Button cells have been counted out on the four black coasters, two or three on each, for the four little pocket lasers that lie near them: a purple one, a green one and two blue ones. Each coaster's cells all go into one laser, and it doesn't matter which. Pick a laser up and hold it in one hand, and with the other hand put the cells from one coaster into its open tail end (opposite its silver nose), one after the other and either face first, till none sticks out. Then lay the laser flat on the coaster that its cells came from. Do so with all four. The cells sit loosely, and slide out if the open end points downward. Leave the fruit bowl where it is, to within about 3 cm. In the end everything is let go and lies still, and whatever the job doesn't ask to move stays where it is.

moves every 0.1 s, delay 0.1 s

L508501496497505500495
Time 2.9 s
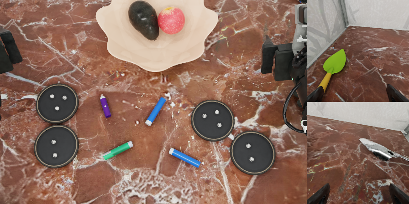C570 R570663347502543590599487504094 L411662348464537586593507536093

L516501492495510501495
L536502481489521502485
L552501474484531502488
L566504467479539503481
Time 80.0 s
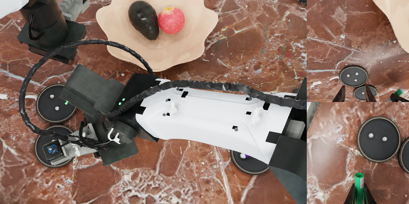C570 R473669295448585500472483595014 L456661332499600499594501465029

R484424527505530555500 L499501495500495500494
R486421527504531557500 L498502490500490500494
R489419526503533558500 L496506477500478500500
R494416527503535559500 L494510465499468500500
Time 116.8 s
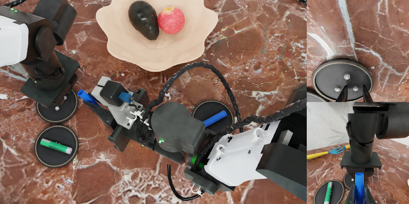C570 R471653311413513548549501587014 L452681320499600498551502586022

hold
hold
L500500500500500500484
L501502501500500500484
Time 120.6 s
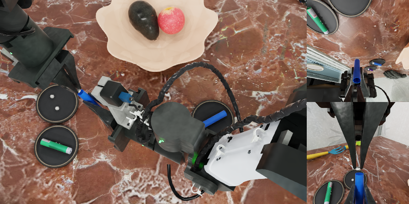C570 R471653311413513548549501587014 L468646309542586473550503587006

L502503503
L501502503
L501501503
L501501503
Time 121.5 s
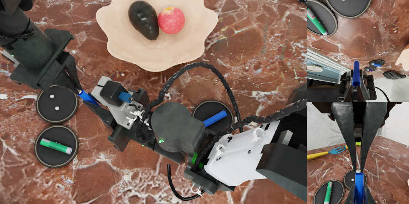C570 R471653311413513548549501587014 L468647310543587474549502587006

hold
hold
L500501500499500500517
L500501500499500500517
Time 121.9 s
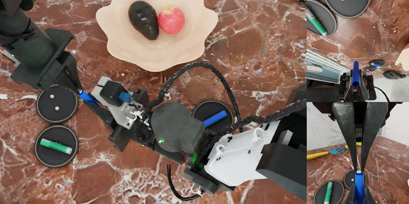C570 R471653311413513548549501587014 L468647310543587474549502587018

L500501500499500500510
hold
hold
hold
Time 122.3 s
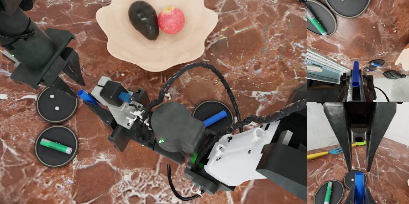C570 R471653311413513548549501587014 L468647310543587474549502587022

L494498503
L489495505
L480496509501501503500
L473497513503501505500
L471514511506502512500
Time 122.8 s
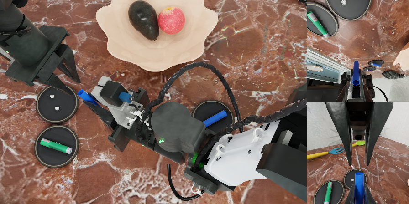C570 R471653311413513548549501587014 L465646312543587475548501588022

L471530508509503519500
L469552505513503527500
L466565507519503533500
L469563512522502531500
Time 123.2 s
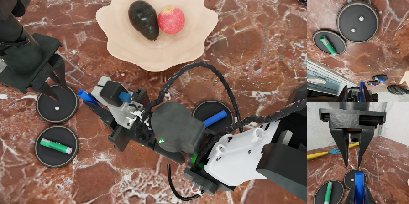C570 R471653311413513548549501587014 L456660309522595477551508586022

L472556521523501528500
L480540527520499518500
L487528526516499511500
L492517523511499507500
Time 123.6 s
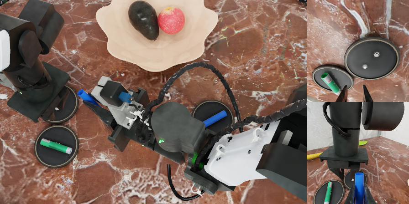C570 R471653311413513548549501587014 L451675311504600491552505585022

L495513517507499505500
L495509511505499504500
L495508507503500504500
L495508504502500504500
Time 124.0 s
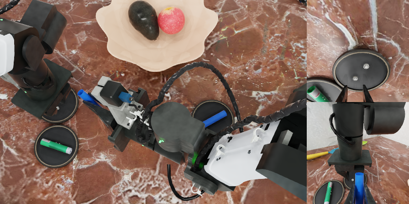C570 R471653311413513548549501587014 L451678314503600496551502586022

L495509504502500504500
L494509502502500504500
L494508501501500504500
L494506502501500504500
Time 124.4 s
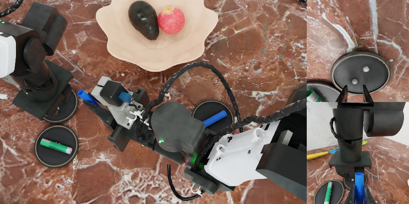C570 R471653311413513548549501587014 L451679314502600496551502586022

L495504503502500504500
L495504503502500504500
L495504503501500504500
L494504503501500503500
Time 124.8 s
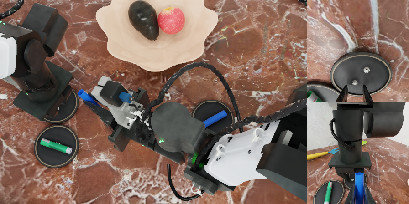C570 R471653311413513548549501587014 L451680314502600497551502586022

L495503502501500503500
L497502502
L498501501
hold
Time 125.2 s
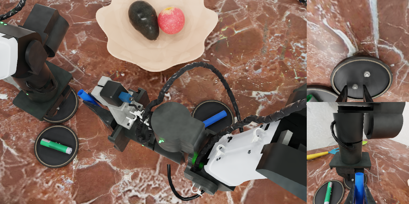C570 R471653311413513548549501587014 L450680314499600498551502586022

hold
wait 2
L500502499
L500503499
L500502499500500500484
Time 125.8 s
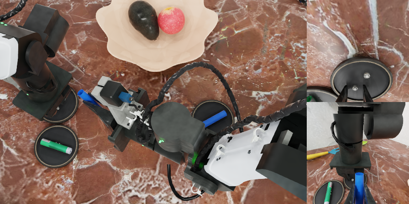C570 R471653311413513548549501587014 L449681314499600498551502586018

L500501500500500500484
L500501499499500500492
L499501498
L499495498
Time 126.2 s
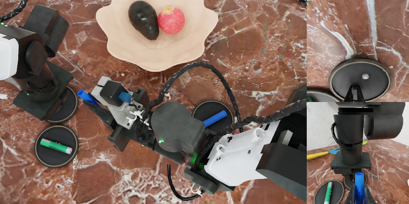C570 R471653311413513548549501587014 L450681315499600499551501586006

L500488498
L503469497497500497500
L506451498496500494500
L516430501493499484500
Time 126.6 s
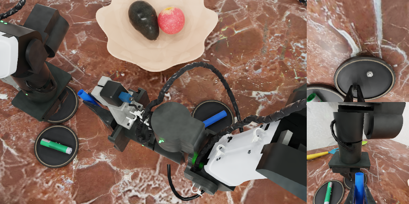C570 R471653311413513548549501587014 L450674315501600495551504586006

L523418498489499476500
L526417491485499471500
L529420483481500469500
L529439477481501472500
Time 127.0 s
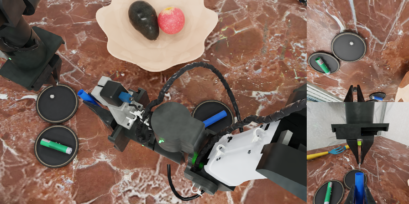C570 R471653311413513548549501587014 L456653319521597490549499587006

L529455476482502476500
L529481473485502482500
L530496477490501486500
L526503483494500489500
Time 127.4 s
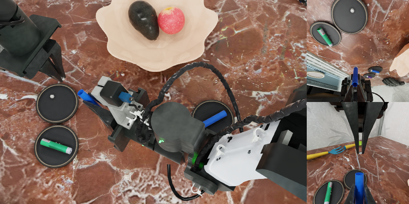C570 R471653311413513548549501587014 L463646312536590474550504586006

L523506487497499492500
L517500496500498493500
L512495500502498494500
L510491501502498494500
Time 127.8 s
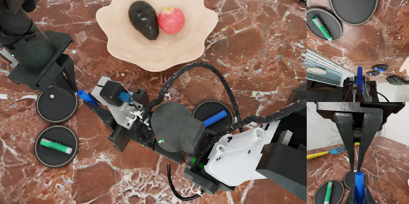C570 R471653311413513548549501587014 L466649310537588472550506586006

L509491500502499494500
L508491499501499494500
L508490499501499494500
L507491498501499495500
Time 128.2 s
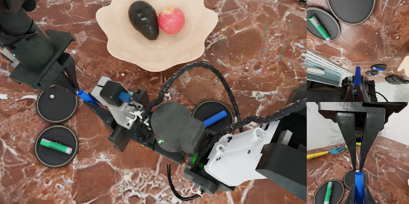C570 R471653311413513548549501587014 L467649310540587473550504587006

L505492498501499497500
L502495499
L500498500
hold
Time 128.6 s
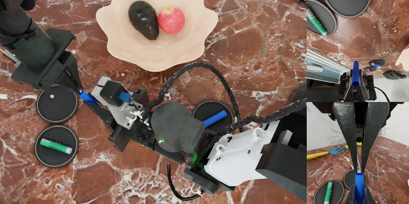C570 R471653311413513548549501587014 L469647310543587474549502587006

hold
hold
L499500500500500500517
L499500500500500500517
L499500500500500500511
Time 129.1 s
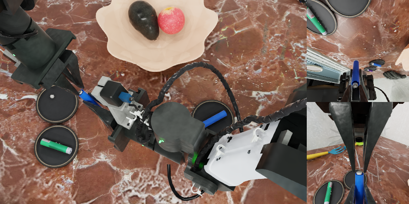C570 R471653311413513548549501587014 L469647310543587474549502587022

hold
hold
hold
L494497503
